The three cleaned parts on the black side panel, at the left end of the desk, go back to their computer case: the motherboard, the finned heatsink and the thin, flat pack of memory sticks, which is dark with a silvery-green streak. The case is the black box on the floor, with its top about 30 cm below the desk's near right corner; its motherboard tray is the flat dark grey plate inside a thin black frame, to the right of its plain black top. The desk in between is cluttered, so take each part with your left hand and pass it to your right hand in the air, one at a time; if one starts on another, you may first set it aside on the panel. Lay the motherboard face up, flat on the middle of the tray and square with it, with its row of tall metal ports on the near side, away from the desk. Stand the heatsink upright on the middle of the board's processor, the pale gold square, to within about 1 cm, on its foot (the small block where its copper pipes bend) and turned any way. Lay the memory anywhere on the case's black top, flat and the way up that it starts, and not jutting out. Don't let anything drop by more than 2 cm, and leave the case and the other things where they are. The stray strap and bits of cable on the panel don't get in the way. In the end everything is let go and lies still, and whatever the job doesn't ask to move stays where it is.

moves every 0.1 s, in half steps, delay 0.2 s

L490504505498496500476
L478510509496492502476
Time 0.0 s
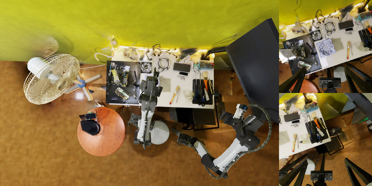C585 R646726240514589543594502465093 L524723289515588545594501466093

L438530530490474507487
L394548546486458509500
L359566556482446509500
L345574553480442507500
L349568549484446505500
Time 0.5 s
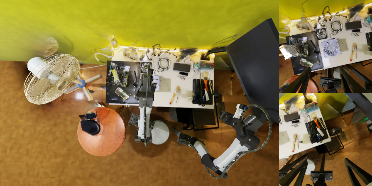C585 R646726240514589543594502465093 L513728293507590543598502479070

L354560546488450503500
L356550544496456502500
L354542546500458504500
L352542547504460502500
L353548549506462502500
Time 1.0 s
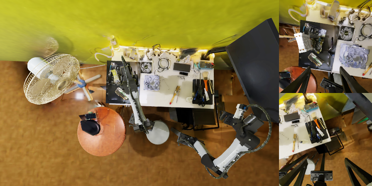C585 R646726240514589543594502465093 L482742303492594532599504514070

L380552539506468496500
L406550531506476494500
L449526521504486494500
L479506513506494496500
L500492504504498498500
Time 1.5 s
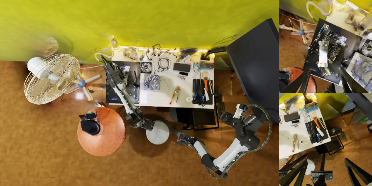C585 R646726240514589543594502465093 L457755309486595528593503536070

L508490496502500498500
L508492494
L508492494
L508492492
L506492492
L506492492
L508492494
L508492494
L508492494
L506492492
L506492492
L508492494
L508492494
L508492494
L508496492502502498500
L510498491502504496500
L504516500504508498500
L494532508506512500500
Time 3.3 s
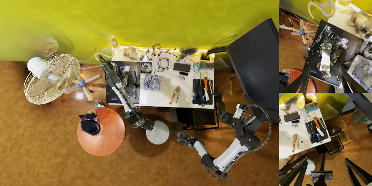C585 R646726240514589543594502465093 L456755310486595529593502537070

L491554513504512500500
L487562515504510500500
L487560519502508500500
L487564521
L489558521498504498500
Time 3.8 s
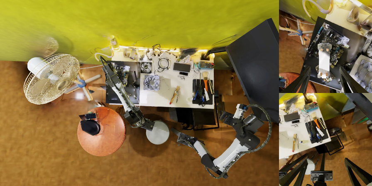C585 R646726240514589543594502465093 L456763310489595530594501533070

L493556514
L496542508
L500530504
L500518502498502498460
L500508502498502498460
